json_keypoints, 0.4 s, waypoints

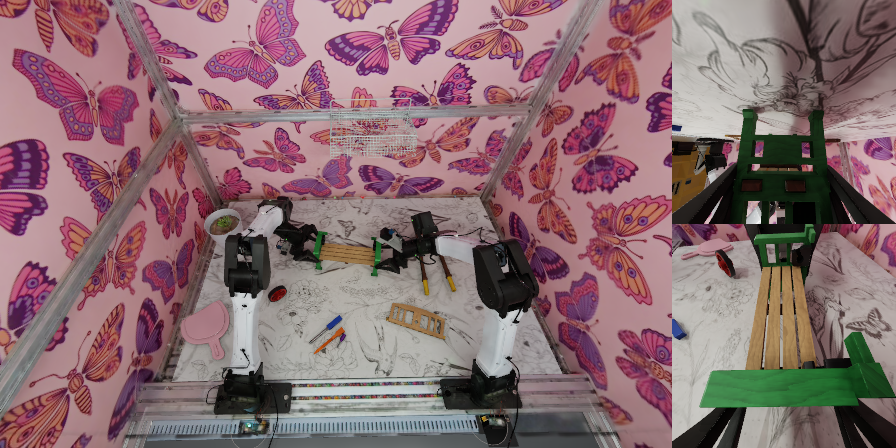R 403 -74 72, 13 82 -55, 99 -16 -2, 80. L 436 139 66, -11 -71 -70, 99 -16 1, 80. Camera -125 71 887, 64 0 -77, -2 -100 -2
{"right": {"points": [387.5, -172.7, 138.2, 353.3, -65.9, 72.6, 451.8, -82.0, 70.9]}, "left": {"points": [449.4, 224.1, 149.9, 485.6, 131.6, 66.2, 387.2, 147.3, 65.6]}}

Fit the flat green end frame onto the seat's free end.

{"right": {"points": [387.3, -171.1, 138.2, 345.8, -63.6, 72.8, 456.9, -80.7, 70.8]}, "left": {"points": [449.4, 223.9, 149.1, 465.4, 134.2, 65.6, 406.9, 143.4, 65.4]}}
